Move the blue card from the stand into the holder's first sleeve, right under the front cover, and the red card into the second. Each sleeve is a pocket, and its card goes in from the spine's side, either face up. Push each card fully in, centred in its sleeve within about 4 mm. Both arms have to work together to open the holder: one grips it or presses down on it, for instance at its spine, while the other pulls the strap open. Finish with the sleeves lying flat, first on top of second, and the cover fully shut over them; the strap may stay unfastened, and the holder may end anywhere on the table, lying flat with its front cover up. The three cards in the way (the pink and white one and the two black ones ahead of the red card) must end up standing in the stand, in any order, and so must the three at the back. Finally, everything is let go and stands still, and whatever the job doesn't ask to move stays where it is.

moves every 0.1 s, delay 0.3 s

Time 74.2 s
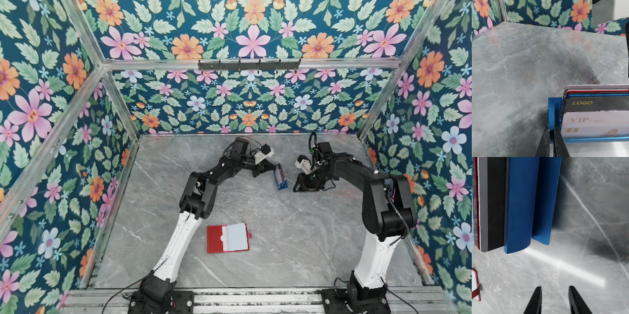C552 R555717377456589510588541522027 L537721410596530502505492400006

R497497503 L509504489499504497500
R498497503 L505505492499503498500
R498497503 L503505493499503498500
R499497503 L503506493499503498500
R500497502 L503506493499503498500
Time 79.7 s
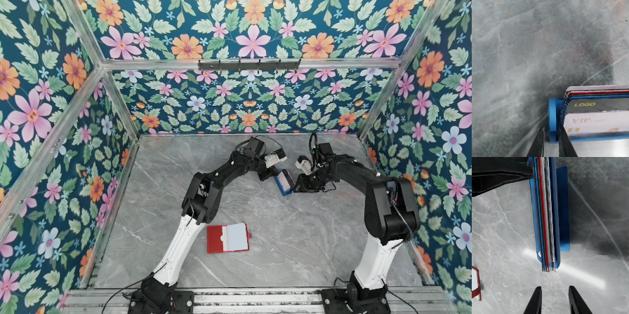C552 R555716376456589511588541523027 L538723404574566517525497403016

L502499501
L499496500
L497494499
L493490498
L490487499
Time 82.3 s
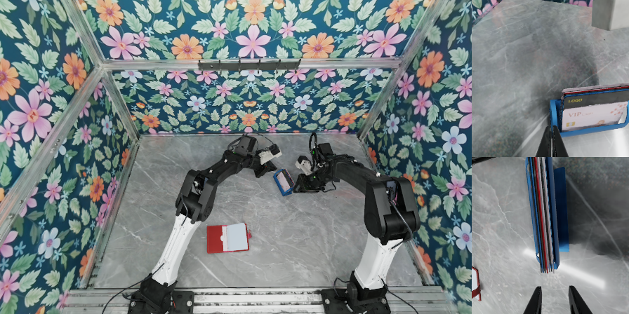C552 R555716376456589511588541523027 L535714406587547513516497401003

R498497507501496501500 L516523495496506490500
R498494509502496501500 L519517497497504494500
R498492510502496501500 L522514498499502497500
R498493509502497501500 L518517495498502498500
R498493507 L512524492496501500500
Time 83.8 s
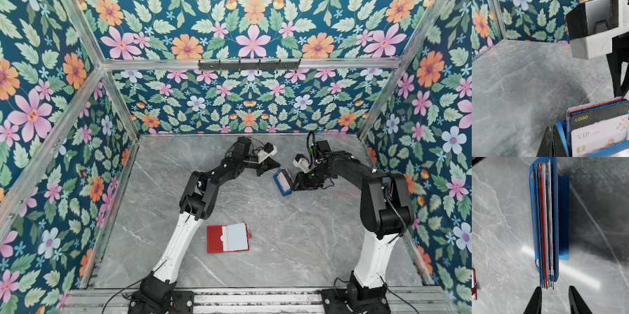C552 R554716379456589509587540528027 L541715407597524503504495400003

L499506501
hold
L499498501
L499498501
L499498501
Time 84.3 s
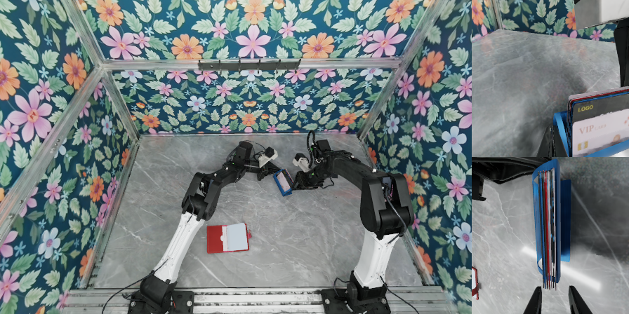C552 R554716379455589509587541528027 L541721406597526502505491401003

L499498501
L499497501
L499497501
L499497501
L500496501
L500496501
L500496501
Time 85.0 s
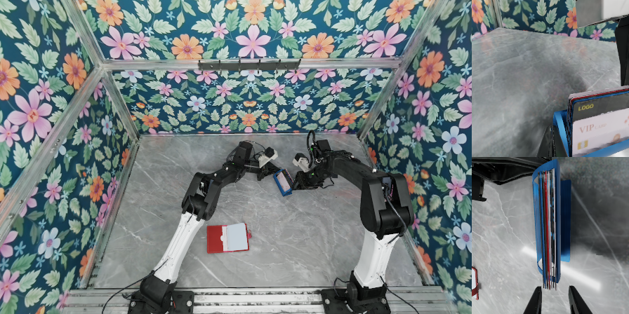C552 R554716379455589509587541528027 L541722406596526502505490401003

L500496501
L501496501
L501496500
L501496501
L500497501
L500497500
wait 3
R500500500500500500495
R500500500500500500495
R500500500500500500494
R500500500500500500495
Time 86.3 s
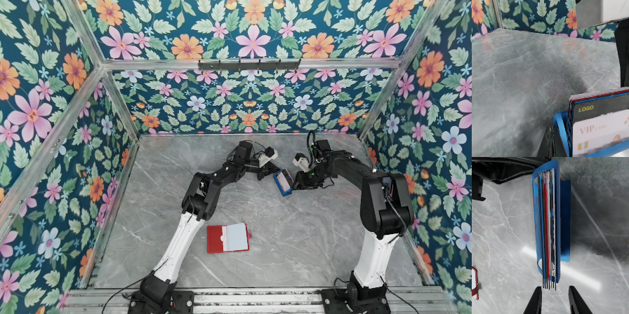C552 R554716379455589509587541528026 L541721406597526502505490401003

hold
hold
hold
L500498500
L501497501
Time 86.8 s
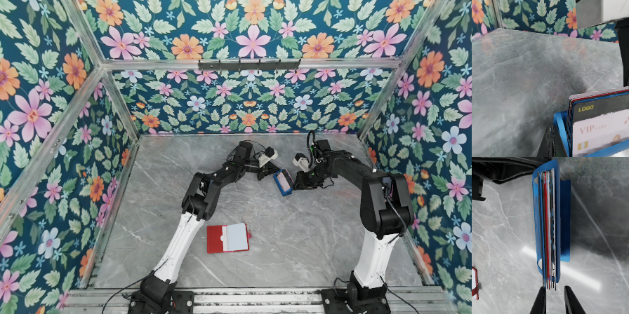C552 R554716379455589509587541528019 L541722406596526502505490401003

L501497501
L501497501
L500497501
L500497501
L501497501
L501497501
L501497500
L500497501
L500497501
L500497501
L501497501
L501498500
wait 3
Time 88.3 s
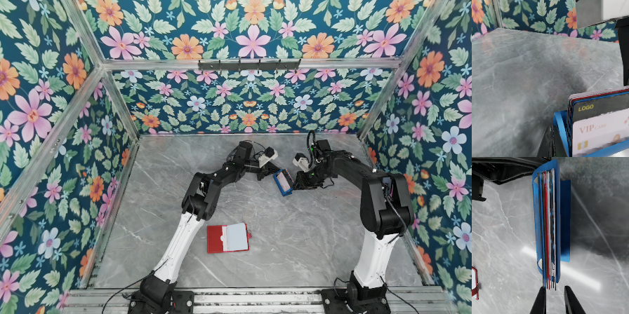C552 R554716379455589509587541528019 L541721406597526502505491401003

L500500500501500500507
L500500500501500500507
L500500500500500500510
L499500500500500500506
hold
hold
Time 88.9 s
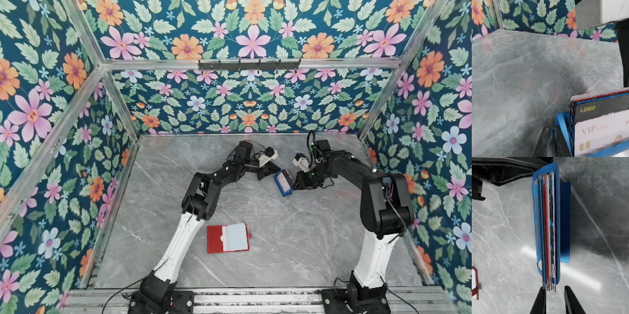C552 R554716379455589509587541528019 L541721406597526502505491400011

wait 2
L498501499
L497501498
L495502497
L495503496
L496504497
L496505498
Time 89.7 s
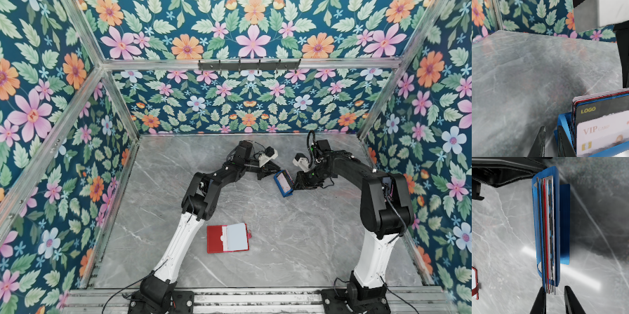C552 R554716379455589509587541528019 L541720406597526502505492400014

L497505499
L497505499
L497505499499500500506
L497505499499500500506
L497504499499500500510
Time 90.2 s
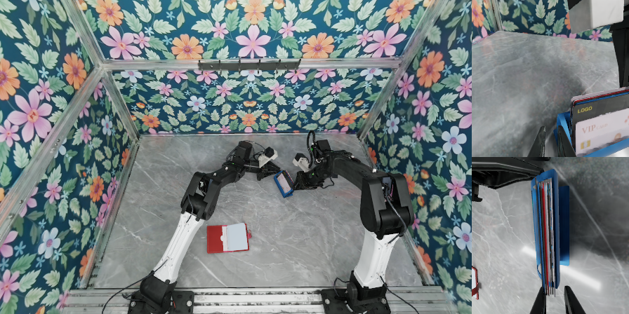C552 R554716379455589509587541528019 L541720405597526502504492400014

L498503499499500500507
hold
hold
hold
hold
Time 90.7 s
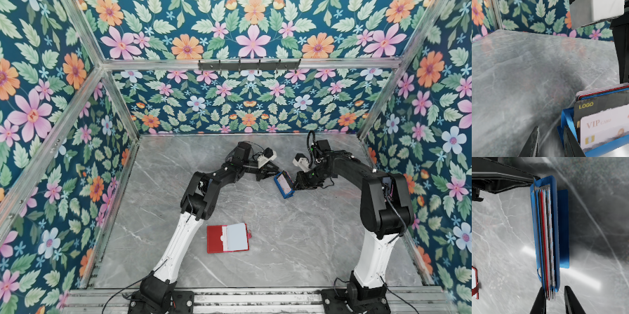C552 R554716379455589509587541528019 L540721405597526502505492400026

R500500500500500500507
R500500500500500500507
hold
hold
hold
hold
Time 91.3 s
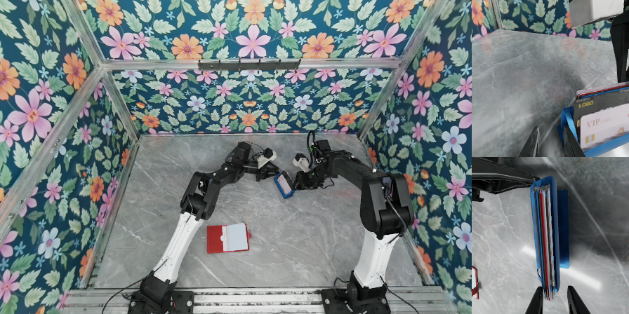C552 R554716379455589509587541528025 L540721405597525502504492400026

R502500494500499500500
R504500490500498500500
R505500487499497500500
R504499487
R502496489
R498494489
R495493489
R493491490
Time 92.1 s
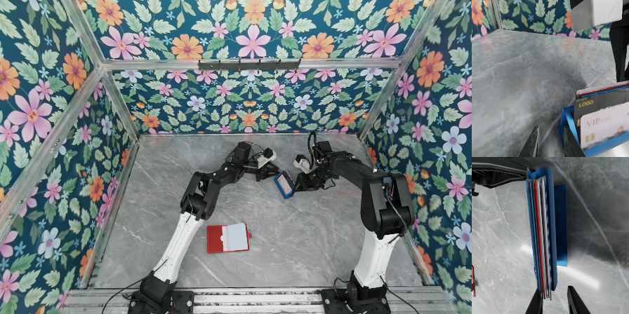C552 R555717378455589508586541530025 L540721405597525502504492400026

R492489492
R490489492
R491491493
R493491494
R496492495
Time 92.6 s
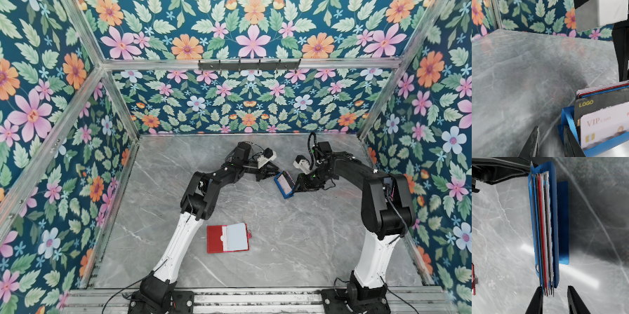C552 R554717377455589507586541530025 L540721405597525502504492400026

R496491496
R496491496
R496491496
R497492496
R499495497
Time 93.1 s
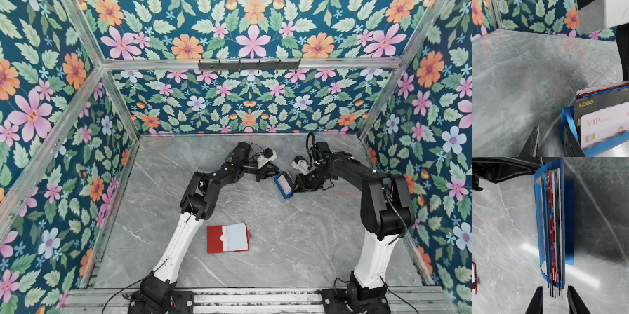C552 R553717376455589507586541530025 L540721405597525502504492400026

R500500497
R501504497
R501504497
R500503499
hold
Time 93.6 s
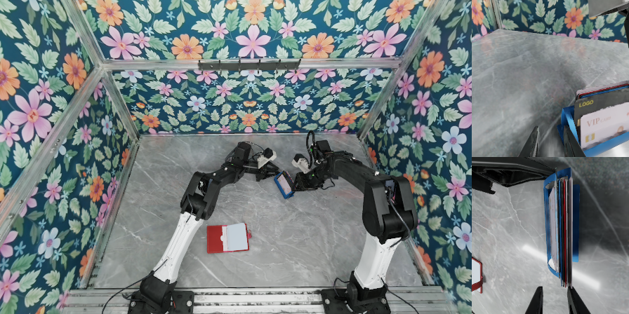C552 R552714376455589508586541530025 L540721405597525502504492400026

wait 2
R500501500500500500495
R500501500500500500495
R500501500500500500494
R500501500500500500494
R500501500500500500494
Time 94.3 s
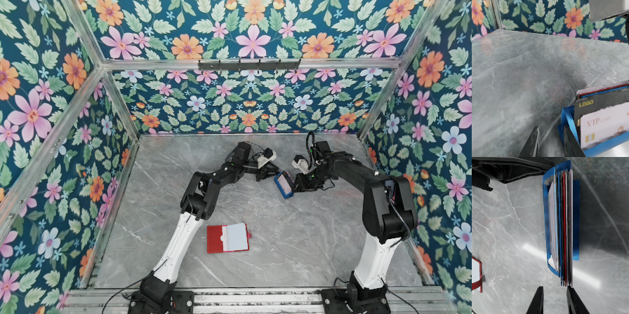C552 R552714375455589508586541530021 L540721405597525502504492400026

R500501500500500500494
hold
hold
hold
hold
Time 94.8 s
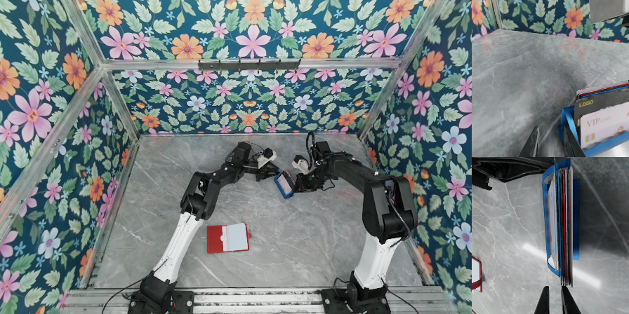C552 R552715375455589507586541530012 L540721405597525502504492400026

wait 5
L500500501500500500506
L500500501500500500506
L500500500500500500510
L500499500500500500507
hold
hold
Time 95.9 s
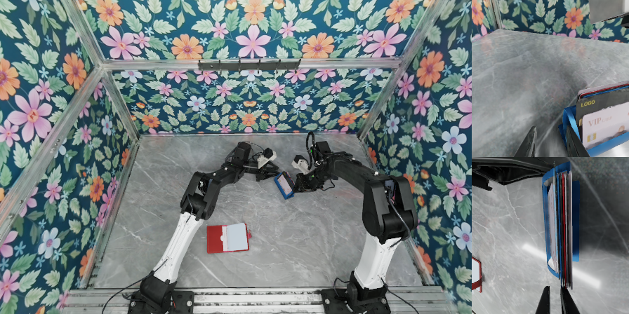C552 R552715375455589508586541530012 L540721405597525502504492400036

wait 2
L501499501
L502499501
L503499502
L504498502
L503498503
L502500503
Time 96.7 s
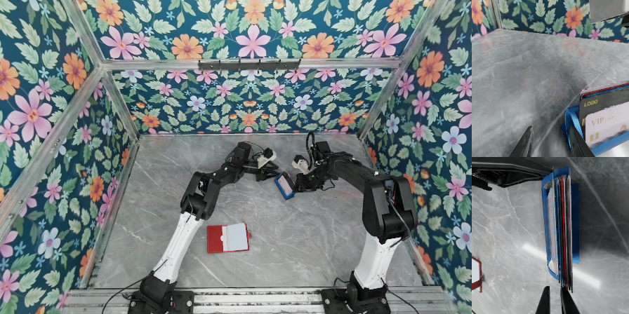C552 R552715375455589508586541530012 L540722405597526502504491400038

L501502502
L501502502
L501502502500500500507
L501502502500500500507
L500504501500500500510
L499508500499500501507
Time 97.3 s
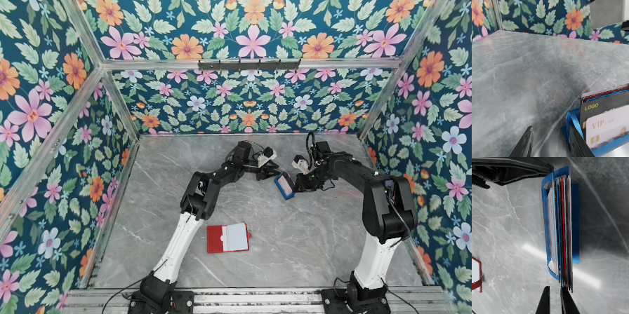C552 R552715375455589508586541530012 L540720406597525502504492400041

L499509499
L499509499
L500508499
L500508499
L499508500
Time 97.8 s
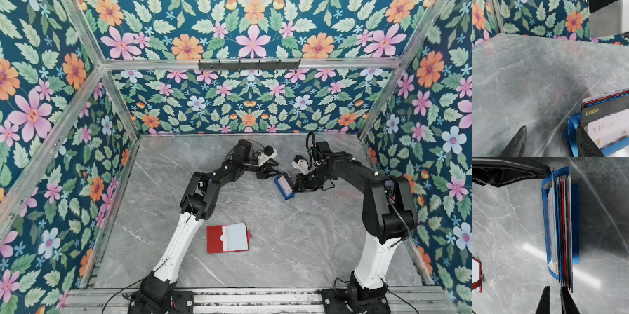C552 R552715375455589508586541530012 L541719406597525502504492400051

L500507500
L500507499
L500507499
L499506499
L499505499
L499503499
hold
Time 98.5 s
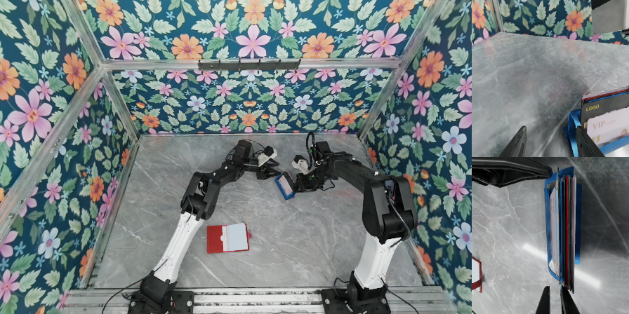C552 R552715375455589508586541530012 L541720406597525502504492400051

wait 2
R500500501
R500500502500502500500
R499500503
R499500504500503500500
R500500504 L501497501
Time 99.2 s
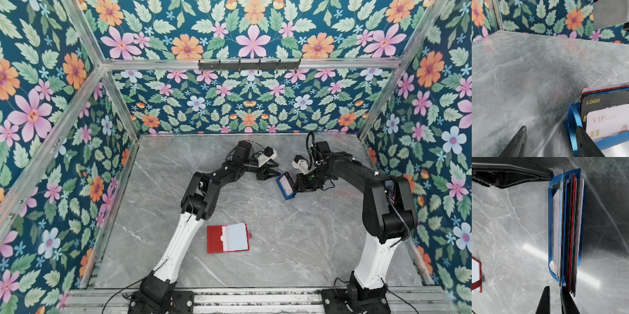C552 R552715375455589508586541530012 L540721406597526502504492400051

R500500503 L501497501
R500500503 L501497501
R500500503 L501497501
R501500503 L501497501
R500500503 L500497501
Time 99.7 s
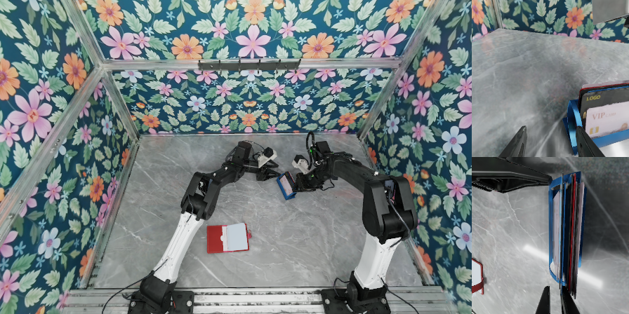C552 R552715376455589508587542528012 L540721406597526502505491400051

R500500502 L500497501
R500500502 L500497501
R501499502 L501497501
R501499502 L501497501
R501499502 L501497501
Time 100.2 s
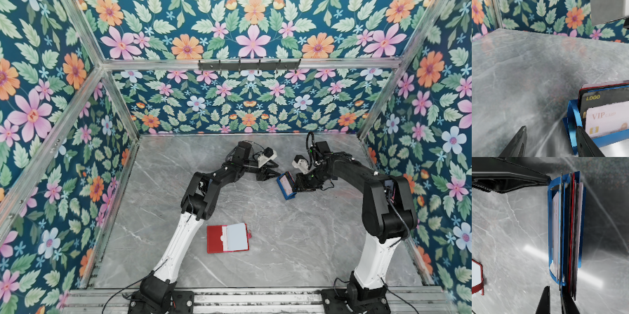C552 R552715376455589508587542527012 L540721406597526502505491400051

L500498500
L500498500
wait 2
R502500500
R505501500
R504502500
R503502499
R503501499
R503501499
R503501499
R503501499
R502501499
R501501499500500500495 L500499500500500500460
R500501498500500500495 L500499500500500500460
R500501498500500500495 L500499500500500500467
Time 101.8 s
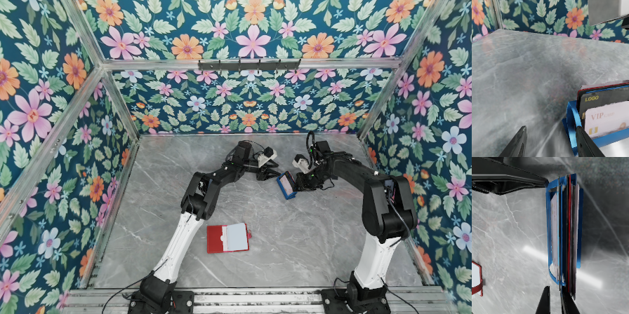C552 R553715376455589509587541527012 L540721406597526502505491400051

R500502498500500500495 L500499500500500500488
R500501498
R500501497
R500501497
R500501497
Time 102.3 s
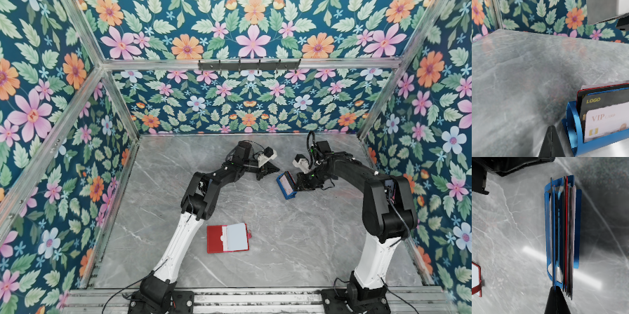C552 R553715377455589510587541528001 L540721406597526502505491400000

R500501497499500500507
R500501497
R500501497
R500501497
R500501498
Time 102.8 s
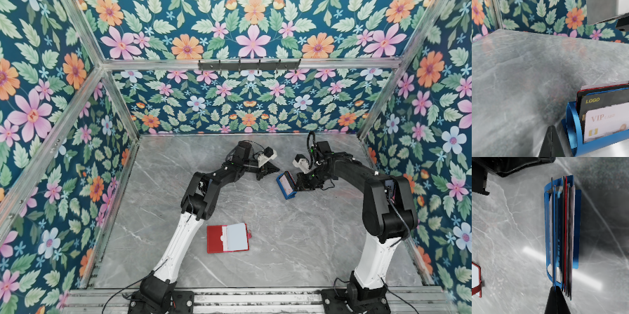C552 R553715377455589510587541528001 L540721406597526502505491400000

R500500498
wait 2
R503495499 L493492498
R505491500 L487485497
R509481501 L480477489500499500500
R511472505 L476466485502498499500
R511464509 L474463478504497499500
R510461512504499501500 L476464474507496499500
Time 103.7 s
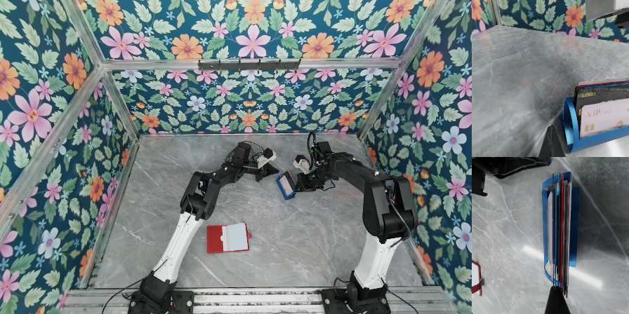C552 R554715375455589508587541527000 L538722403596528502505488401000

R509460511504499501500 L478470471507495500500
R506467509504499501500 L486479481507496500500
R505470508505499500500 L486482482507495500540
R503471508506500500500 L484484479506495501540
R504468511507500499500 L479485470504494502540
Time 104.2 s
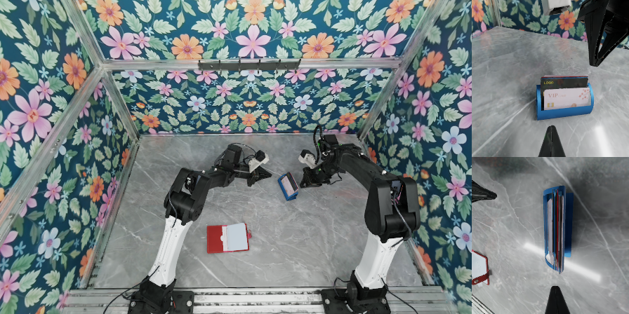C552 R558706377456590506587541526000 L528711391595529505509487401000

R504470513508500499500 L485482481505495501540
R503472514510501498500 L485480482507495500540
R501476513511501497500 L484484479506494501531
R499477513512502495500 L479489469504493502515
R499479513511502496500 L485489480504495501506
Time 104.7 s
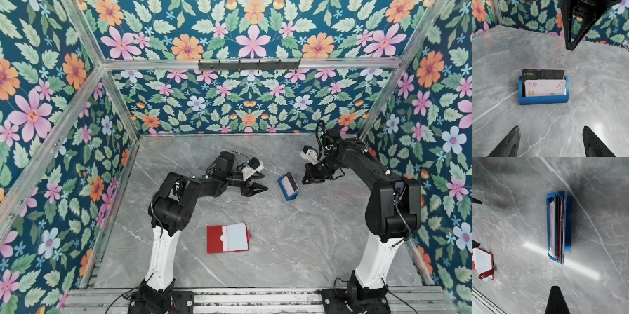C552 R559702377457590506588540526000 L522706381594531511515491402081

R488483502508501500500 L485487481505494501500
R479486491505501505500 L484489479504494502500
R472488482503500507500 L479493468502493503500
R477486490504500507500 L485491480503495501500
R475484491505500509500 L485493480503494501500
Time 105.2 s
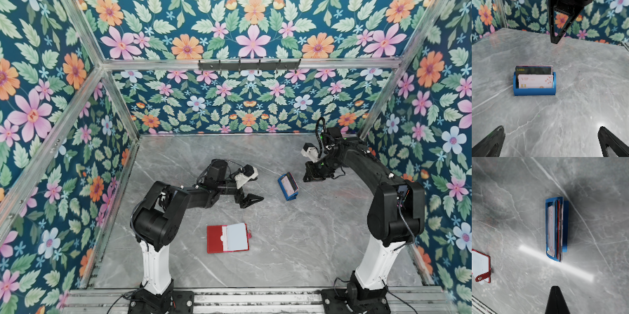C552 R558700376460591510589536527000 L514703368592534518521493403095

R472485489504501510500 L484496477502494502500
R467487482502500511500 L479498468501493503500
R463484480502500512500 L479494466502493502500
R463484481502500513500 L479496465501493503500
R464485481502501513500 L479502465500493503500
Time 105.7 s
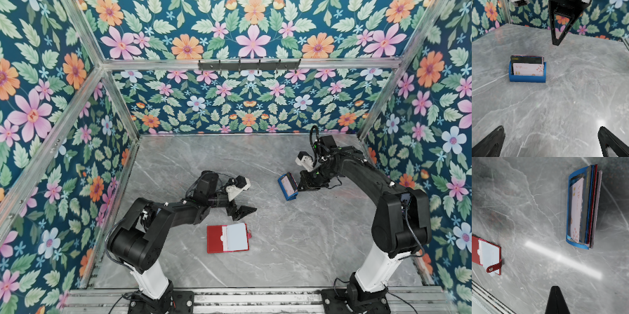C552 R550701365455589506587542527000 L506700356590536525528497404095

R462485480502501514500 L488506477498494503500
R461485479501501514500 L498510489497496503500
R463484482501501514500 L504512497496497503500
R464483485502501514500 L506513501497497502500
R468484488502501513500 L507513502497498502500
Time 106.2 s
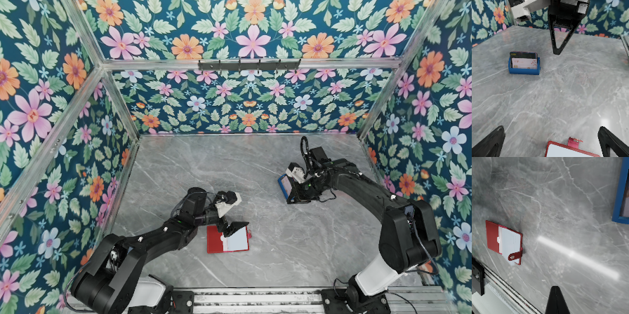C552 R538701352447585501582551526000 L500697345588536532534501406095

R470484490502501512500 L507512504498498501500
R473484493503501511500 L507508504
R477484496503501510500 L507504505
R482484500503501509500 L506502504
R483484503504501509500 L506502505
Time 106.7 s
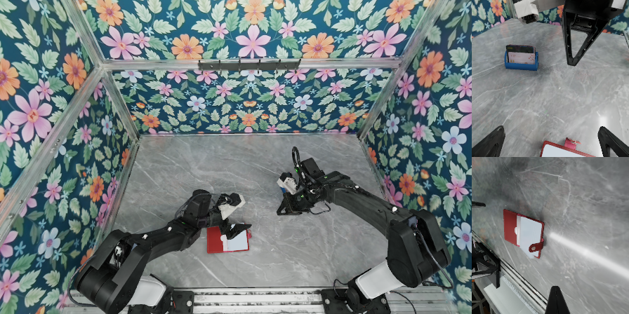C552 R529701343440580497577559524000 L502700344586539532535499406095

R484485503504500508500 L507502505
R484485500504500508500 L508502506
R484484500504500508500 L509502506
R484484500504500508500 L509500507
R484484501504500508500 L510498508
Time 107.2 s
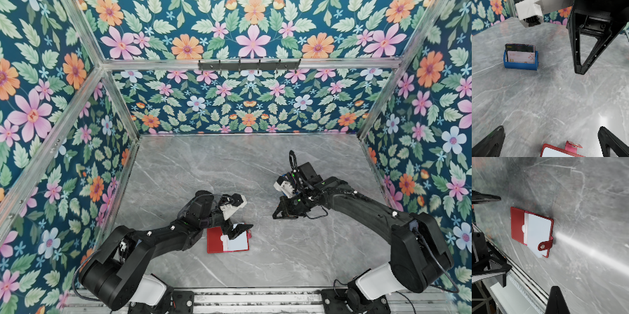C552 R526701340437578496575562522000 L504702344586540532535499406095

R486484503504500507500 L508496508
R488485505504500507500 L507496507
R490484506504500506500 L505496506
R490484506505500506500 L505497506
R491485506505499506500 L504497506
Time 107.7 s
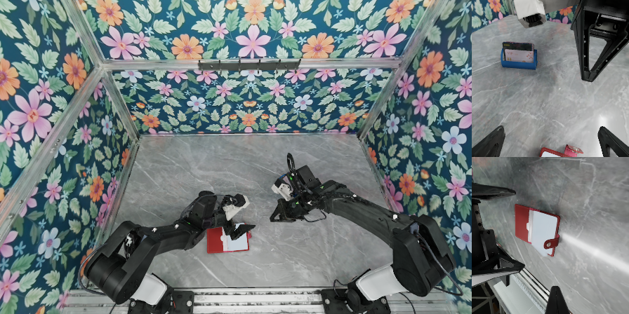C552 R524701338435576496574564522000 L505703345586540532535499406095

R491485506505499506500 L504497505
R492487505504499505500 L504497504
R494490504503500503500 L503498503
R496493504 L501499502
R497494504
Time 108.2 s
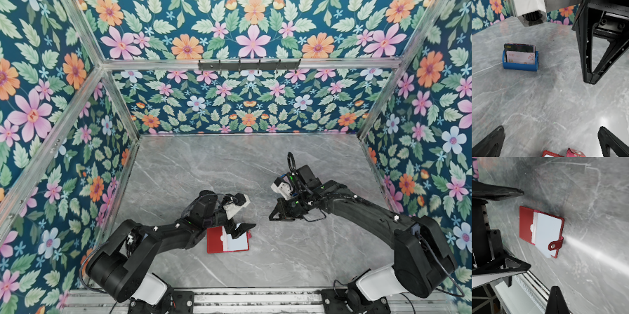C552 R522699339433574498571566523000 L506702346586539533536499407095

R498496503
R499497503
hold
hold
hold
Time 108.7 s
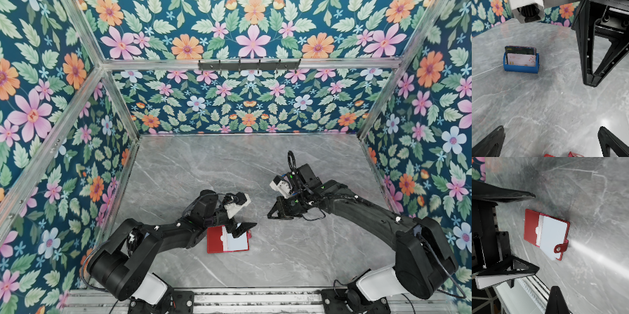C552 R521697340432573499571567524000 L506702346586539533536500407095

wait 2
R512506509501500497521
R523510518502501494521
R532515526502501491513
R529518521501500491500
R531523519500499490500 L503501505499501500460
